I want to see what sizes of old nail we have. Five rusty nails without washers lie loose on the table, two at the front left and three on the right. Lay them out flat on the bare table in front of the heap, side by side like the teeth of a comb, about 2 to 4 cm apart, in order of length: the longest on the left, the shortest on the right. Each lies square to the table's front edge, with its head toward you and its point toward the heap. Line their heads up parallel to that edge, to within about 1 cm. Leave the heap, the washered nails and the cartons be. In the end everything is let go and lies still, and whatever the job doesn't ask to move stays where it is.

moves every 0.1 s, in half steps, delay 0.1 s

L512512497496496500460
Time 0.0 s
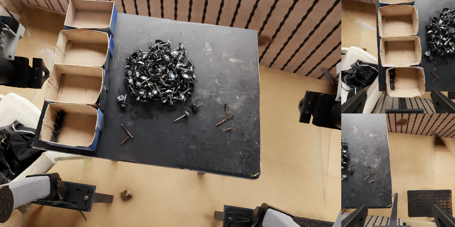C571 R585646308508587548599501483092 L410651334507590543599498489092

L524524493494490500460
L559558481486476499460
L584578472482462499474
L618604460476442497485
L634618459472422495500
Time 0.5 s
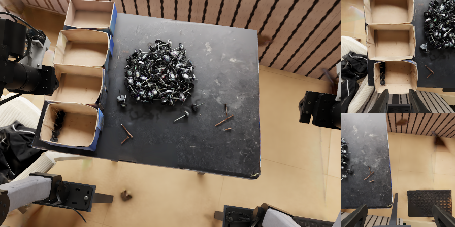C571 R585646308508587548599501483092 L425666328504596528600497495028

L646632457470408490500
L648642463467398486500
L632642471473404485500
L617634476479414483500
L587622484487434481500
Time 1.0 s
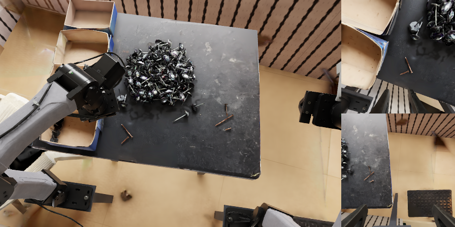C571 R585646308508587548599501483092 L453695318497600507592500540028

L567616491491452484500
L540604498497468486500
L528596501499482490500
L520574503500490492500
L518556503500494494500
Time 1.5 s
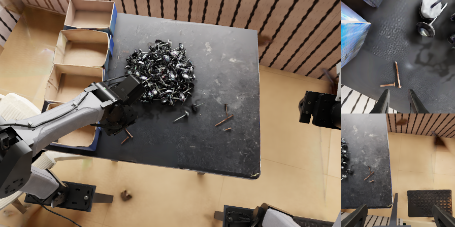C571 R585646308508587548599501483092 L460716317501600503582497557028

L516532501500498494500
L510520497
L506514492
L501512488
L499512486494500502500
